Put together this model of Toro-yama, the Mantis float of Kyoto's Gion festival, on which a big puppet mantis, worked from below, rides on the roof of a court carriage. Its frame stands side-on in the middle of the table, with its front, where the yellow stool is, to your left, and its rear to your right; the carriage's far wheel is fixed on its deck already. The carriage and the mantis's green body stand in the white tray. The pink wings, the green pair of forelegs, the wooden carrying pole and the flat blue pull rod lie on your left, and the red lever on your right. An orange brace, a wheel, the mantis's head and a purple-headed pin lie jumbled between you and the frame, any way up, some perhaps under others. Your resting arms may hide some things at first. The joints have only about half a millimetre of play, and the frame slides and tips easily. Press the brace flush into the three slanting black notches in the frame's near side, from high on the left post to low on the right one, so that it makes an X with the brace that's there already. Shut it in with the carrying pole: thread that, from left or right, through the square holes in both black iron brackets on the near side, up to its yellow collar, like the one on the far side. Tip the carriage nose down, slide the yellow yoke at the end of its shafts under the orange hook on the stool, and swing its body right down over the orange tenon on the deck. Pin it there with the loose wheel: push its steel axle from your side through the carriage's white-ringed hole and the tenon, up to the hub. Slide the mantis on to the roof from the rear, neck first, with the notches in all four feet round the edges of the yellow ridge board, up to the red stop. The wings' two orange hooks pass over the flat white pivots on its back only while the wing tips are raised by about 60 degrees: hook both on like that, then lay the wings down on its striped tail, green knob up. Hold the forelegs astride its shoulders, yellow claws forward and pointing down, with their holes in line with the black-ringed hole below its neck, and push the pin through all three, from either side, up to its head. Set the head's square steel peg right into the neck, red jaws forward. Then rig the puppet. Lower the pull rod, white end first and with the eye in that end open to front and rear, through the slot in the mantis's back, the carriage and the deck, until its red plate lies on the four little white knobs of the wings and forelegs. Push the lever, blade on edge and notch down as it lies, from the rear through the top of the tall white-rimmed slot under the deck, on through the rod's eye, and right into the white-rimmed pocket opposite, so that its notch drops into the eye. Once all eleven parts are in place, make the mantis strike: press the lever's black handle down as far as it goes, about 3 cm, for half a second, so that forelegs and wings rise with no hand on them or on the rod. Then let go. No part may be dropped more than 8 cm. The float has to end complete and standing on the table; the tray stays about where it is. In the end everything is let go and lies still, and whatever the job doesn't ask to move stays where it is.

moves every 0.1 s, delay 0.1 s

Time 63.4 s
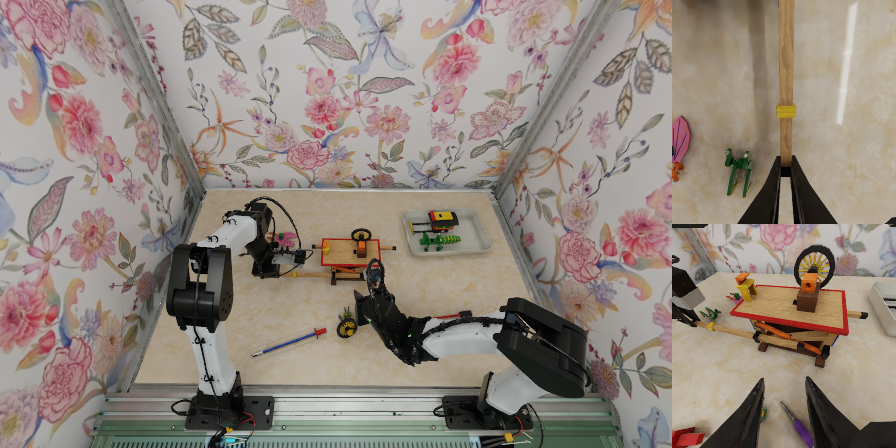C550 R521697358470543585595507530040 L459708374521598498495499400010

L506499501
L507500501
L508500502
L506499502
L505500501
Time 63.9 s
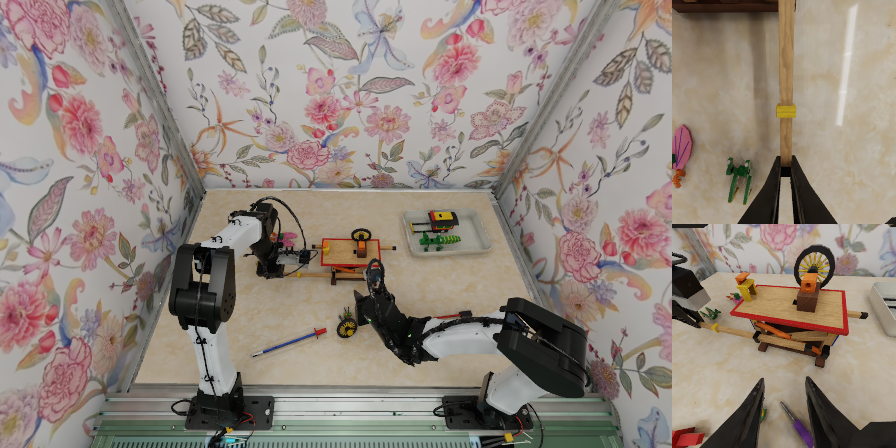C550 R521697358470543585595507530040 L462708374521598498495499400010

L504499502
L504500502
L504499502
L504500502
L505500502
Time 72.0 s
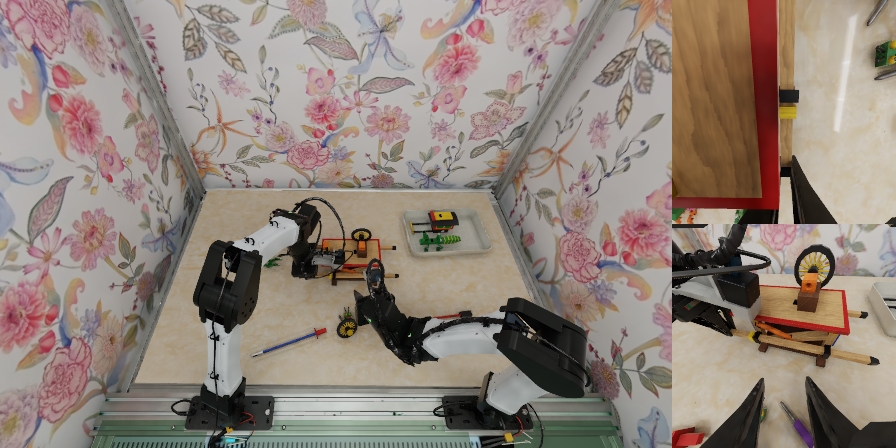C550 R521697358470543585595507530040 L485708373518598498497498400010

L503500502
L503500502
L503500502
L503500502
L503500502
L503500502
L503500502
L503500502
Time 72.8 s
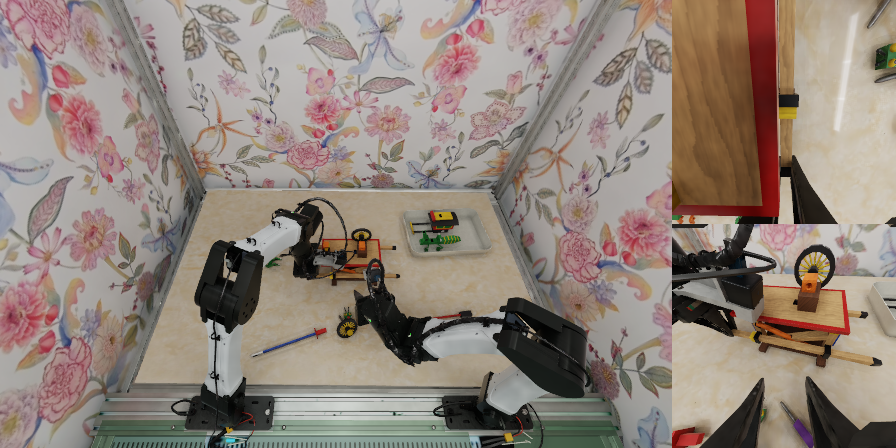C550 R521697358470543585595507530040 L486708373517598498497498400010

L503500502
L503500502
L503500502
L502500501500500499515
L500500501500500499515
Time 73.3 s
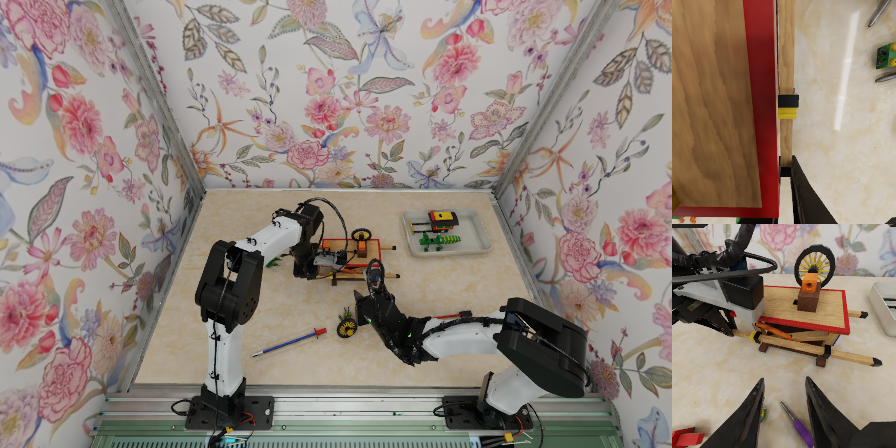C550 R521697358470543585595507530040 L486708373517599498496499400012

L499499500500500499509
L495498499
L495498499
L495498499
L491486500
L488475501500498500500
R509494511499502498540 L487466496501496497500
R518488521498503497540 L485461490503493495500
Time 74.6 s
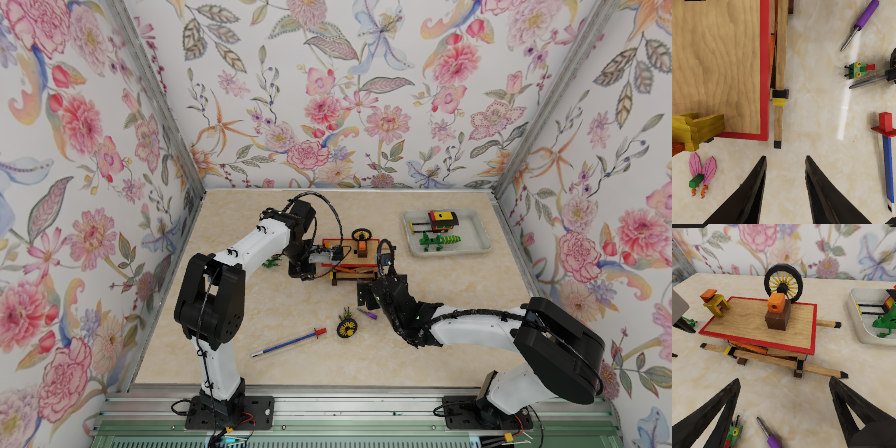C550 R531692367478547585597504523090 L485698369526596506503505400039

R519481513497499497500 L490483487506489491500
R522482512496499497500 L490485486506488489500
R530476515496500497500 L487487479506487488500
R534472522497501498500 L488487480507487486500
R531474523497499498500 L492488484509487485500
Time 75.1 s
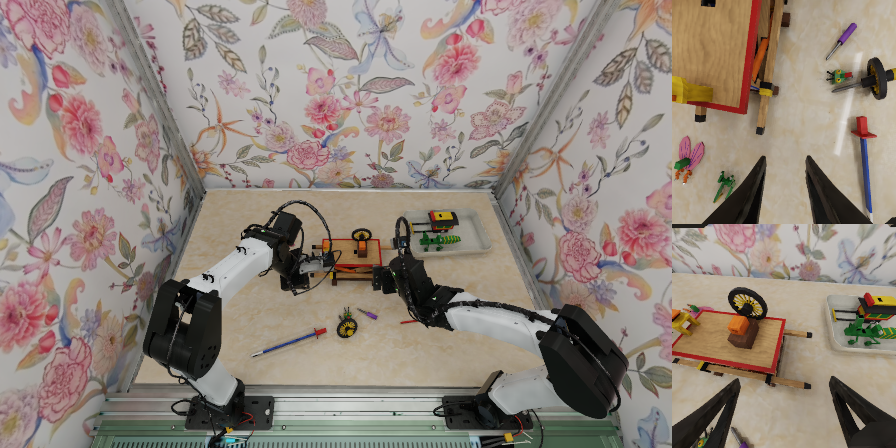C550 R542686374484552584598501518090 L482695361536592514514510401040

R528480523496498498500 L494492485508487484500
R526486526496498498500 L496495490508488484500
R524488529497498498500 L499495495508488483500
R523491532497498498500 L501495499509488483500
R522499535497498498500 L505495503509489483500
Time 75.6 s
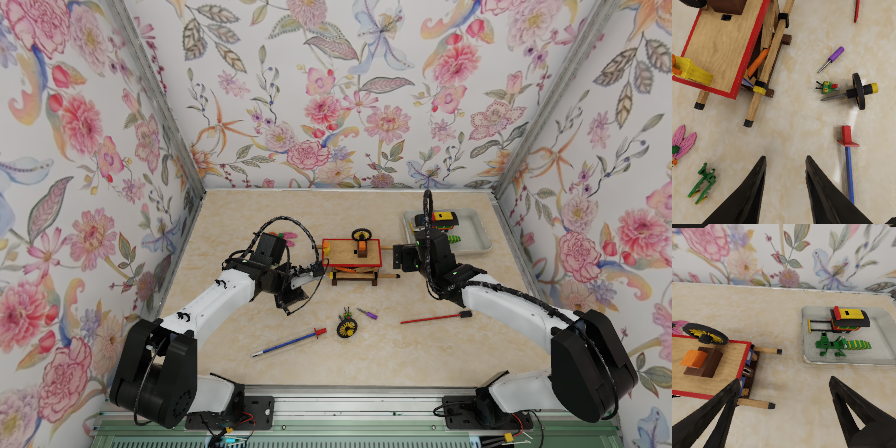C550 R556680385490555583599500512090 L482696354549583526528513405040

R521504536497497499500 L508494507509490482500
R519505537498497499500 L511494510509490482500
R520504537499497500500 L514494515509490482500
R521502537500497500500 L515494519510490481500
R523501538502498501500 L518492523510491481500
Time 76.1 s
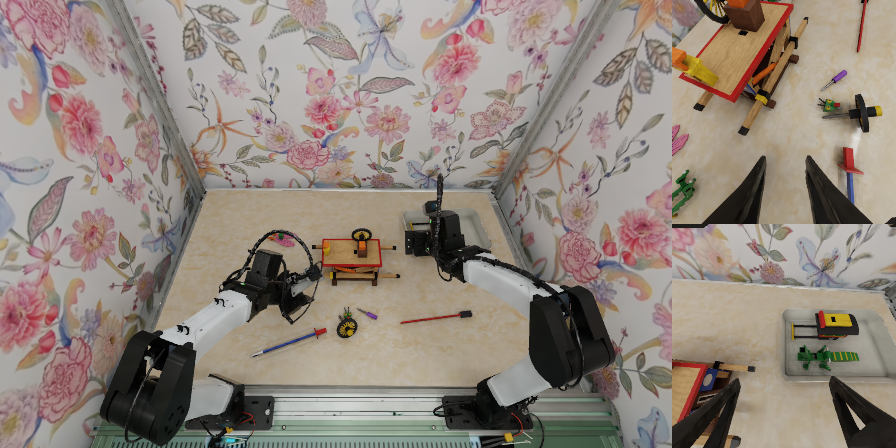C550 R568685397494561579600498509090 L486698354560571536540512409040

R525501537503498501500 L519494523509491480500
R526502536503498501500 L520494522508492480500
R527502536504497501500 L520492522509493480500
R527501534504497501500 L518488519509494480500
R525500530505497502500 L515485514508495481500
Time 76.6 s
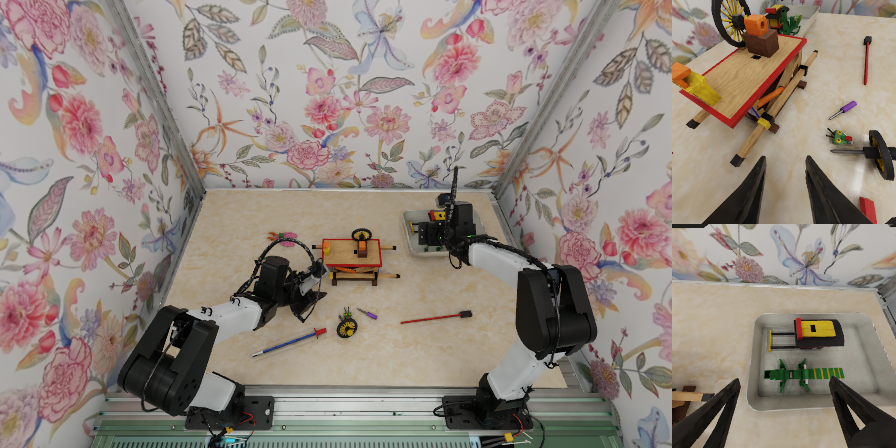C550 R581690409498563578600497506090 L495702360570556543548508413040

R521498526505497502500 L511483510508495482500
R516496523505497501500 L508483508507496485500
R512495521505497501500 L505485507506496487500
R510495519504497501500 L503486505505497489500
R509495516504497501500 L502488503504497491500
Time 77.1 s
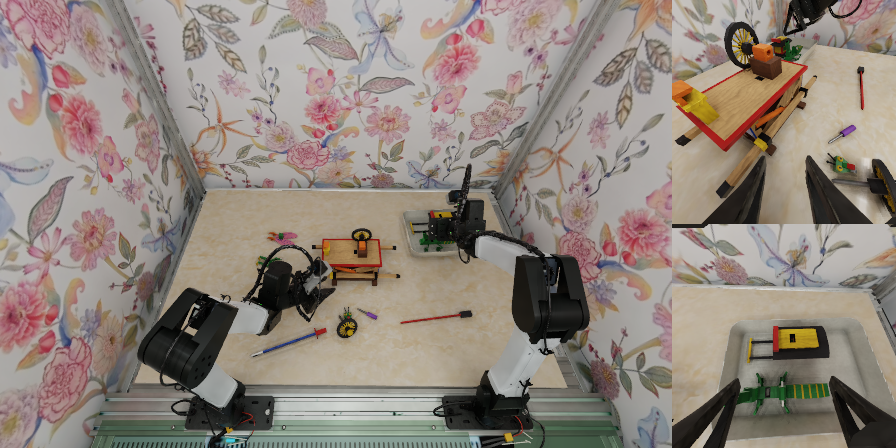C550 R590693415498563578600498504090 L500700363577542547551503414040

R509495515504497501500 L500490501504497493500
R508495513504497501500 L499492501503497494500
R507495514504497501500 L498493501503497494500
R507495514504497501500 L498495501502497494500
R507495514504498501500 L497495500502497495500
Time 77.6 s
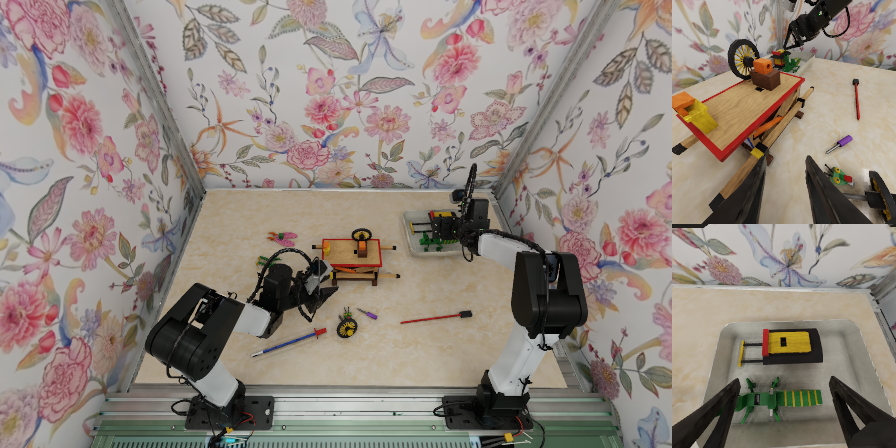C550 R593695417498563578600498505090 L502698363580535548551501414040

R505494512504498501500 L496495501502497496500
R503493510504498501500 L495494501502497497500
R501492510504497501500 L495495502502497498500
R501492510504497501500 L494497501
R501492510504497501500 L495497501
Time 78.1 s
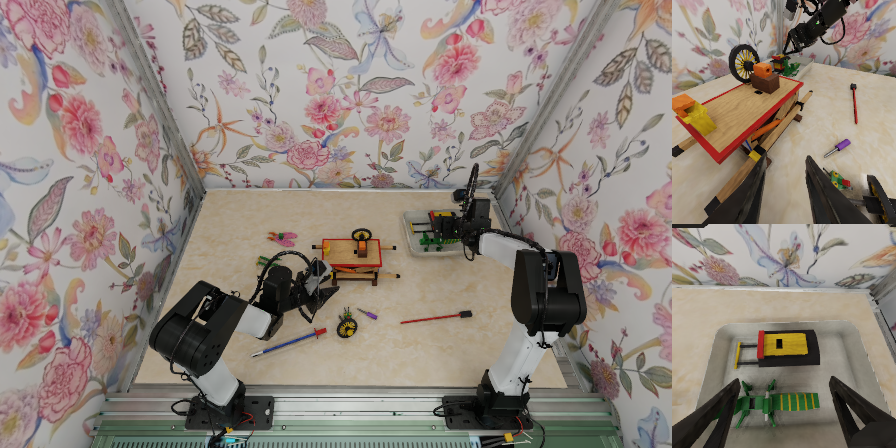C550 R594695417498563578600498505090 L503698362581532549552500414040

R501492509504498501500 L496497502
R501494508503498500500 L497496503
R500496505 L497496503
R499499502 L498497503
L498497502
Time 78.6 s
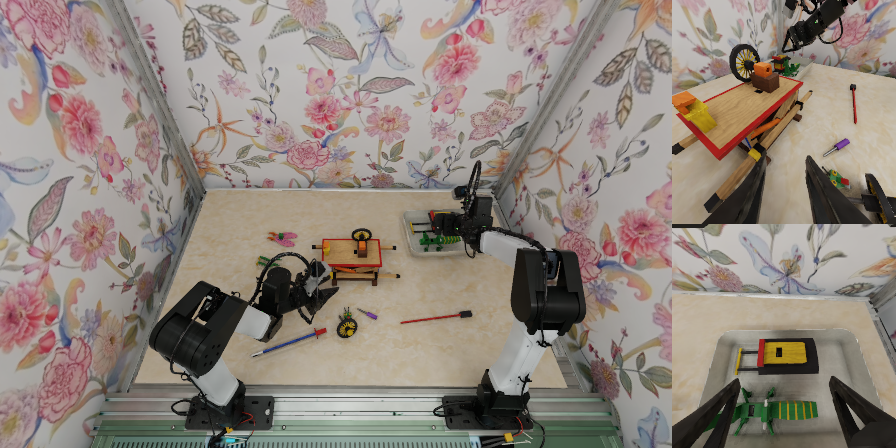C550 R595693420496560580600498507090 L502698362581532549552500415040

L498498502
L499498501
hold
hold
hold
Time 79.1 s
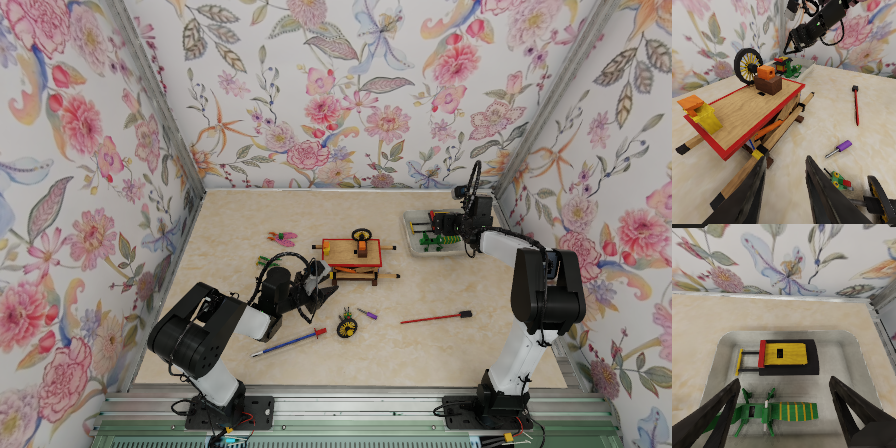C550 R594693420495560580600498507090 L502697363580531551553501415040

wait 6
R499507506
R498512512
R497515516500501501500
R497510518
R497501518503501501500
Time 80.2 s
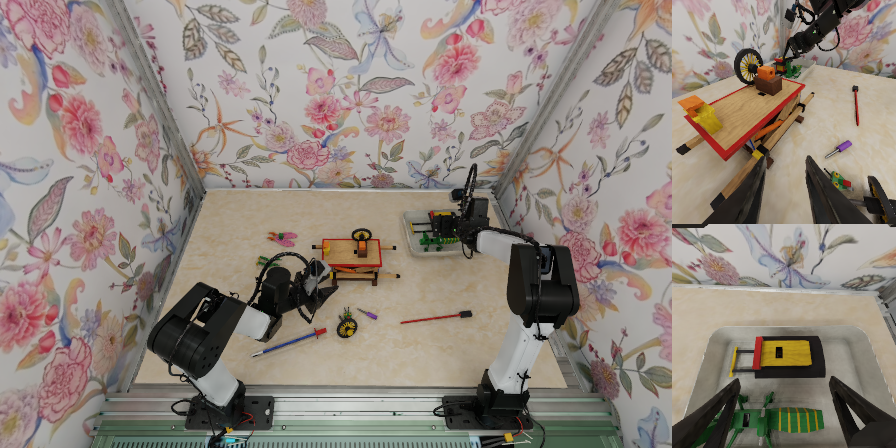C550 R594699422495563578600499507090 L502697363580531551553501415040

R497495518504501501500
R498492515504501501500
R497495513504501501500
R497497512503501501500
R497499513
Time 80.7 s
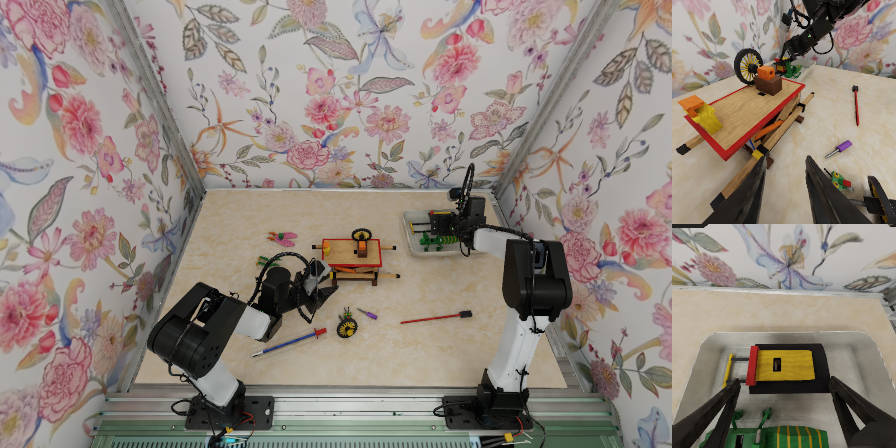C550 R595701426495562579600498507090 L502697363580531551553501415040

R497499513
R497497510
R496497507
R496498505
R496498505
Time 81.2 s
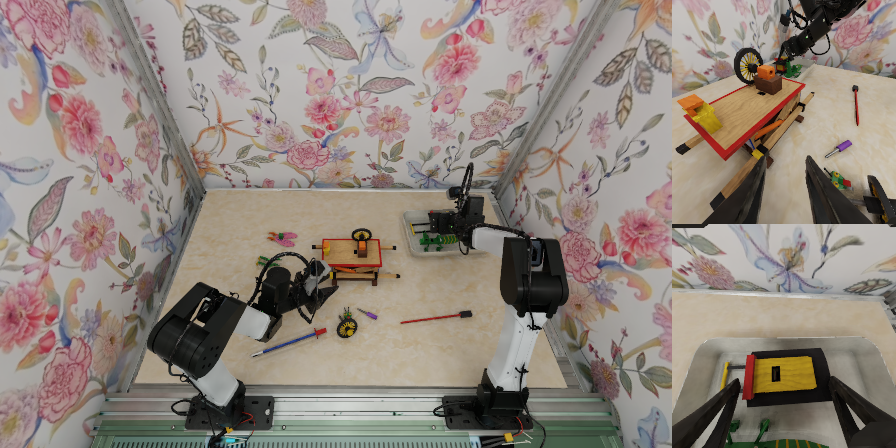C550 R595702428496560580600498507090 L502697362580531551553501415040

R496498504
R496498504
R496498503
R497498502
R497499501
hold
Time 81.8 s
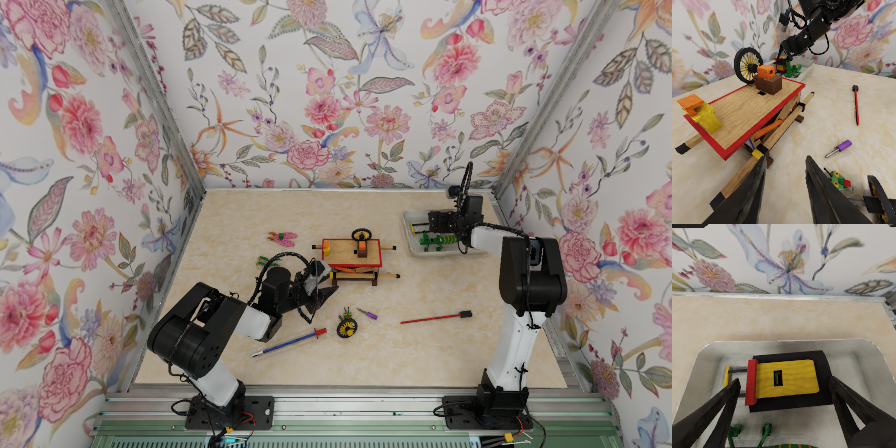C550 R594701429495560580600499506090 L502697362580531551553501415040

hold
hold
hold
R501499500500500500469
R501499500500500500469
R501499500500500500483
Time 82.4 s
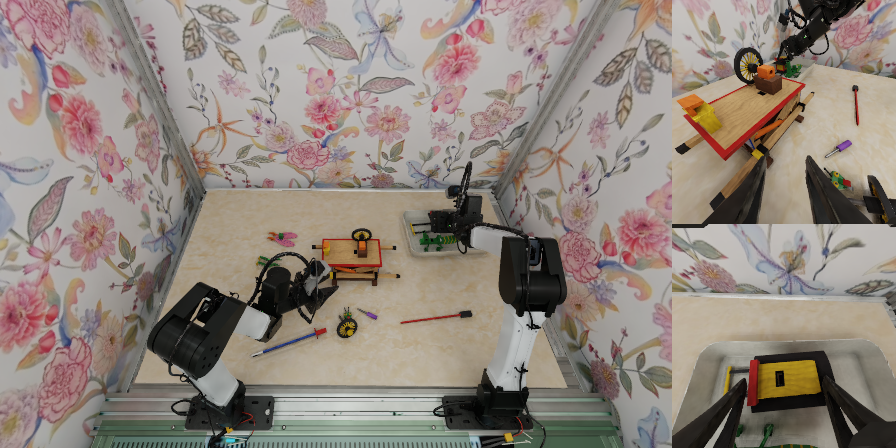C550 R594701429495560580600499506073 L502697362580531551553501415040

R501500500500500500490
R500500500500500500490
R501500500500500500490
R501499500
R500500500
R500486500
R500473499
R498458499
R495443499501500500490
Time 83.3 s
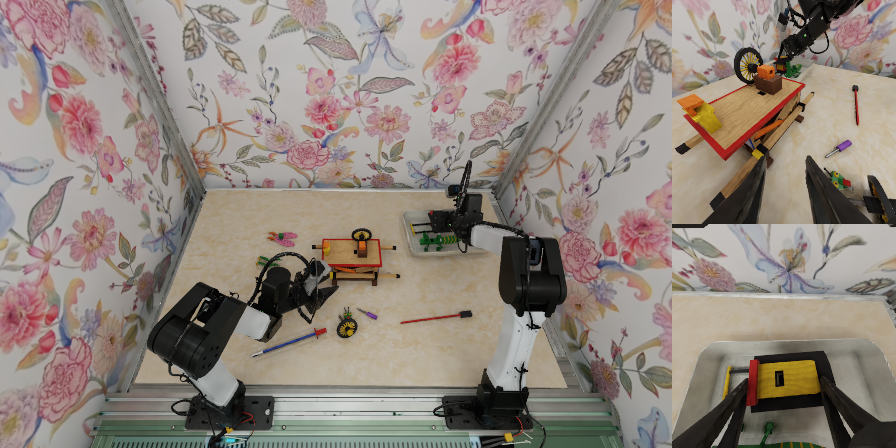C550 R594701429495562578600499506070 L502697362580531551553501415040

R489425497502501499490
R483411495503501499490
R486427493503501499490
R486431485
R489438477498502499490
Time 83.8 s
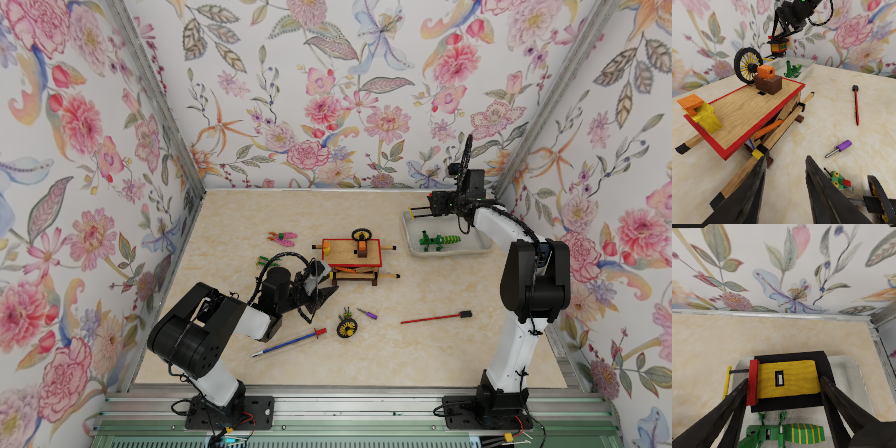C550 R589680431495561579600499507070 L502697362580531551553501415040

R483436470497503498490
R476426466500503498490
R481439470502502498490
R478444469503503498490
R475451469503504497490
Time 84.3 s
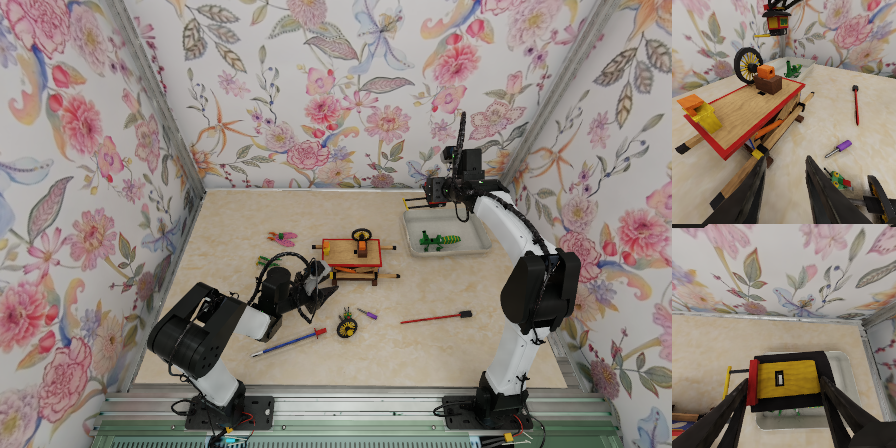C550 R579662424496564577600497507070 L502697362580531551553501415040

R470457469503505496490
R464457470505504496490
R469457472506505496490
R475459473508507496490
R478461473509508496490
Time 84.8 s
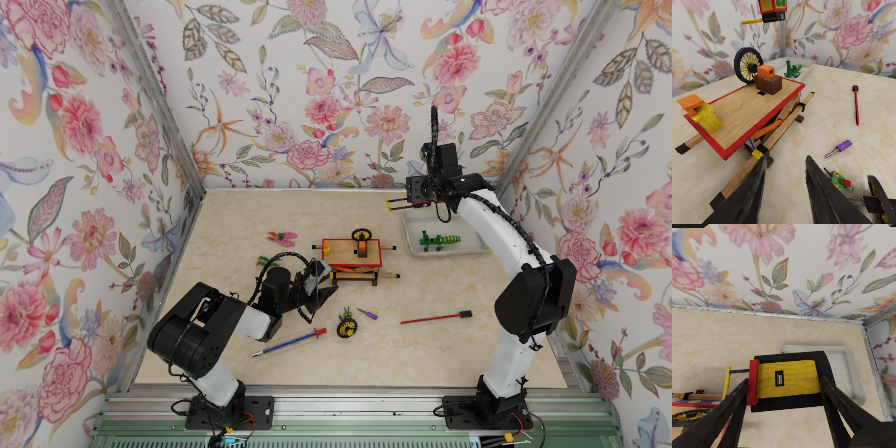C550 R562654416500565576599492508070 L502697362580531551553501415040

R478463472509507497490
R478461471510507498490
R480458470512507498490
R482456469513507499490
R483456467514507499490
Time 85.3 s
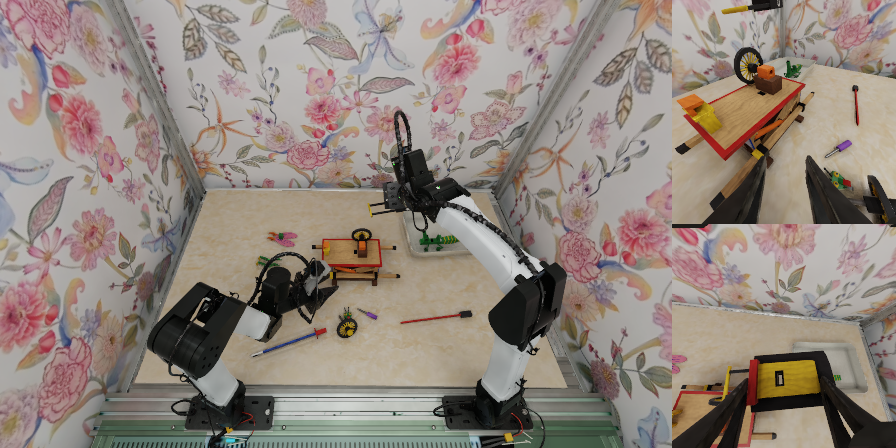C550 R547649407504561579599486506070 L502697362580531551553501415040

R485459466513507499490
R487462466513507500490
R487476468510507499490
R487487470508507498490
R489497472506507497490
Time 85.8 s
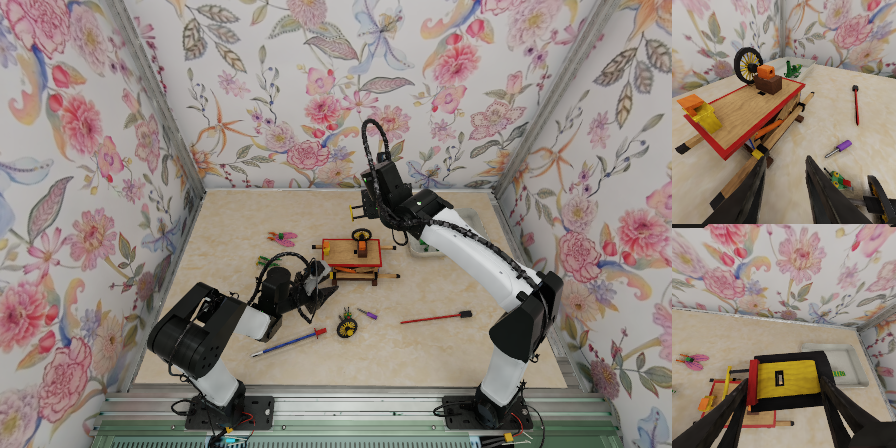C550 R533642396505553585599484504070 L502697362580531551553501415040

R494512479502507495490
R497524486499507494490
R499533492497506493490
R499542494495506492490
R499544493494504492490
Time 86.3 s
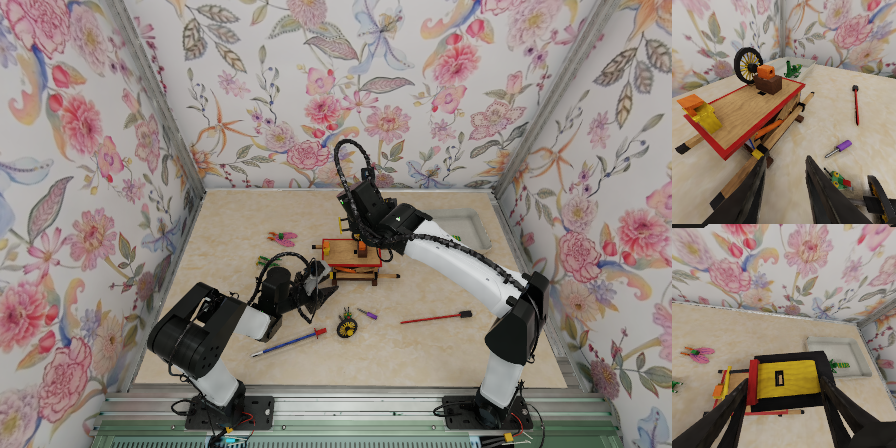C550 R526649389509553584598480502070 L502697362580531551553501415040

R501536493495504493490
R503527494496504494490
R501519495498503495490
R500515495499503496490
R500512495500503496490
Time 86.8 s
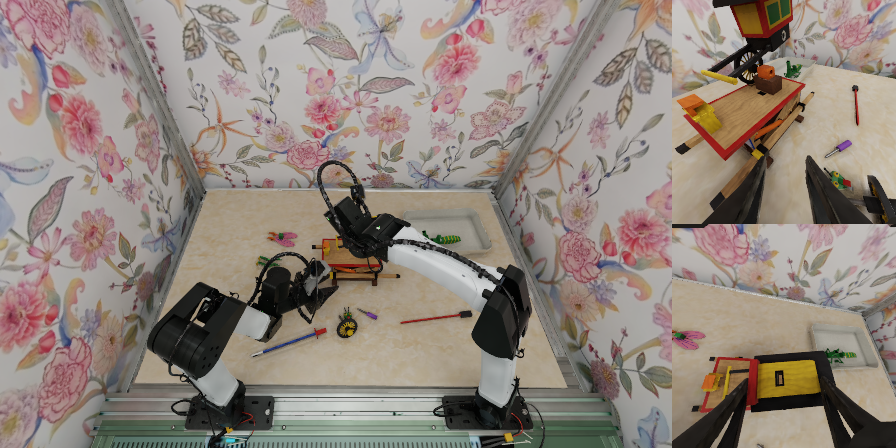C550 R522662388513559580597476503070 L502697362580531551553501415040

R501508496500503496490
R502505497501503497490
R501502498501503497490
R500498499502502498490
R498497499503502498490
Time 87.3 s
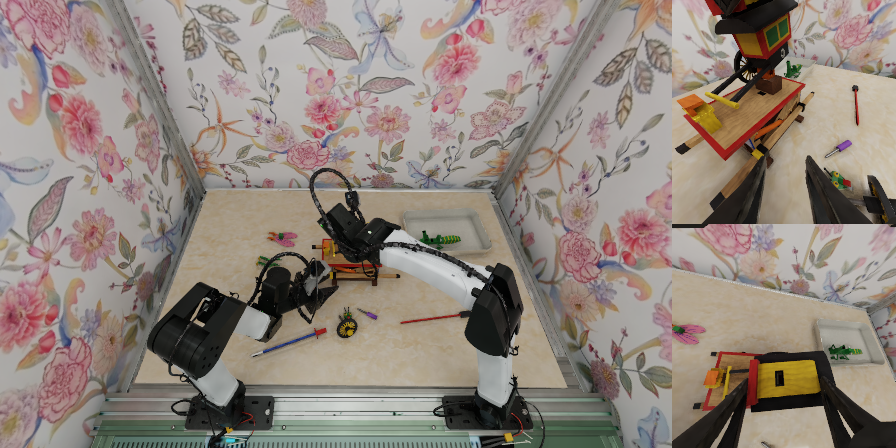C550 R520667387513561578597475503070 L502697362580531551553501415040

R499496499503502498490
R501495499503503498490
R503494500503503498490
R503494499503502499490
R504494499502502499490
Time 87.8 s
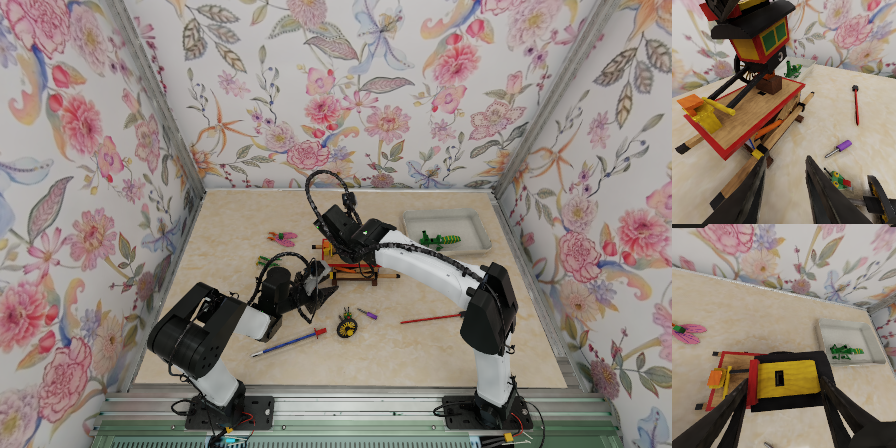C550 R518668387514561578597474503070 L502697362580531551553501415040

R503494499502502499490
R503494499502502499490
R503494500
R503496500
R504498500
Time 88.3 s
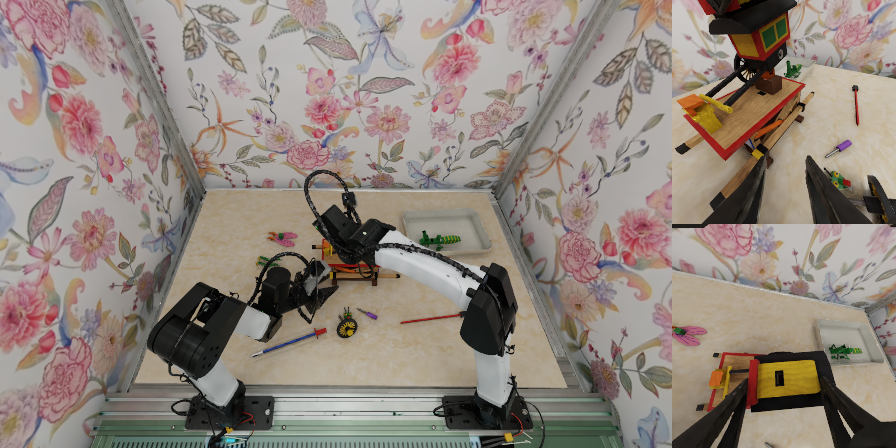C550 R518667387515560579597474501070 L502697362580531551553501415040

R503499500
R502500500
R502500500
hold
hold
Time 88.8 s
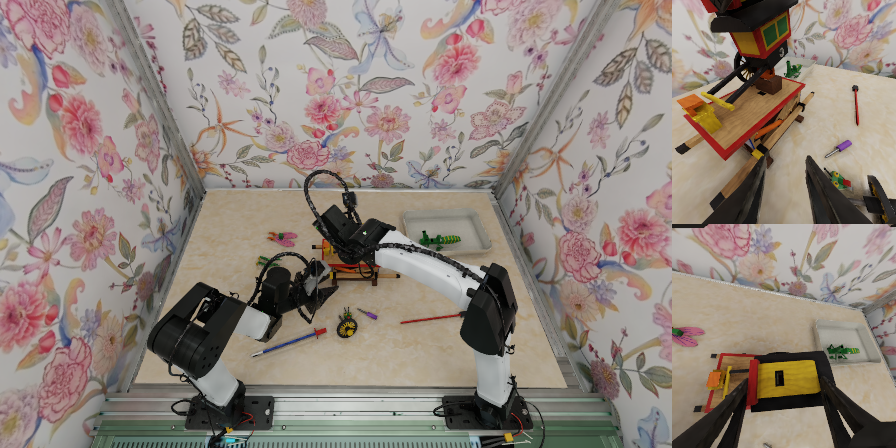C550 R519666387516559579596473500070 L502697362580531551553501415040

R499500500501502500490
R498500500502504500490
R496500500502505500490
R494502500503505500490
R495504499501504499490
R498505499500503499490
R499504500
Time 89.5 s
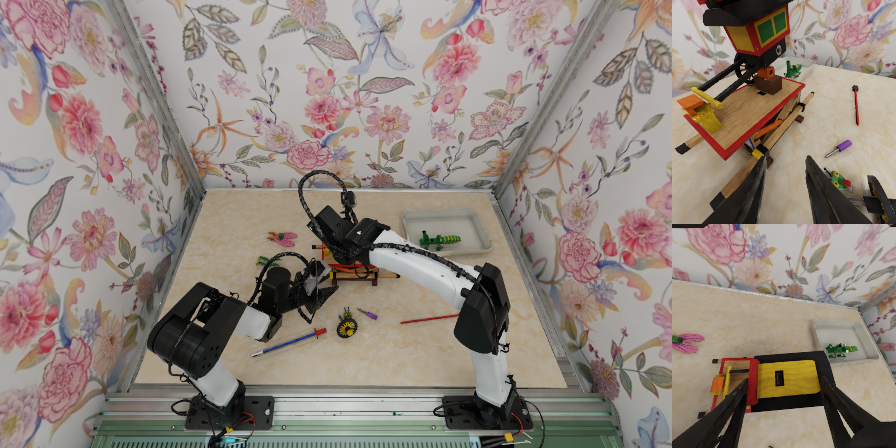C550 R518665387519557580596474495070 L502697362580531551553501415040

R500503500
R500503500
R499503500
R499504500
R499503500
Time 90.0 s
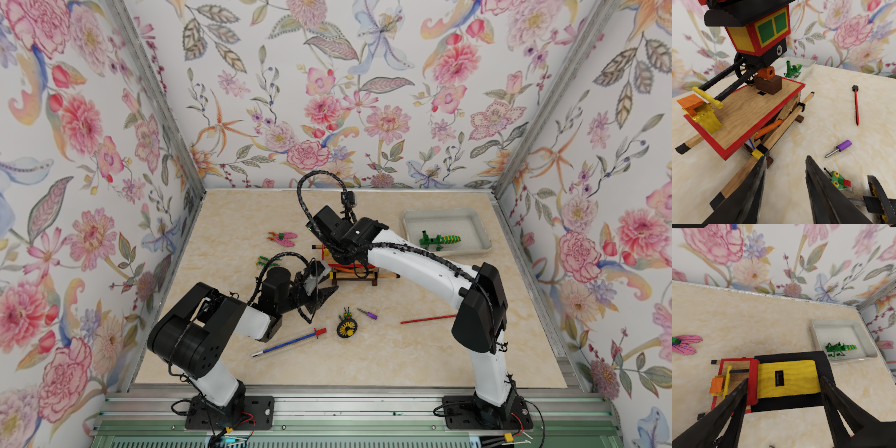C550 R518665387521557580596474493070 L502697362580531551553501415040

hold
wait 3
R498500500
R497500500
R496500500
R496501500
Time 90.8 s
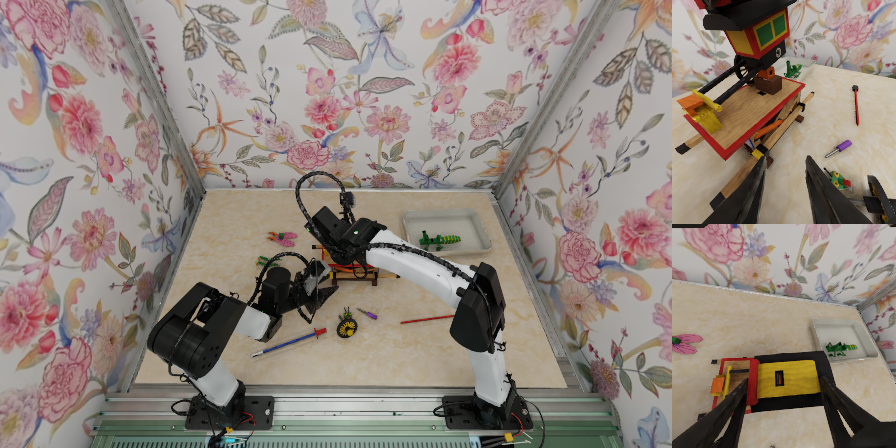C550 R517666387521557580596474493070 L502697362580531551553501415040

R498502500
R499502500
hold
hold
R498501500
R497502500
